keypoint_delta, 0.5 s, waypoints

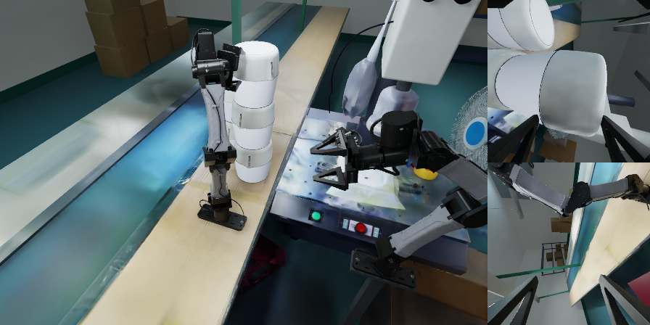R 178 433 493, -97 24 7, 24 97 3, 91. L -14 356 906, 54 26 80, 14 -97 22, 92. Camera 910, 0 65 76, 100 0 0

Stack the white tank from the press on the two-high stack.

R500500500499496500501505500 L499492485490491508493501508
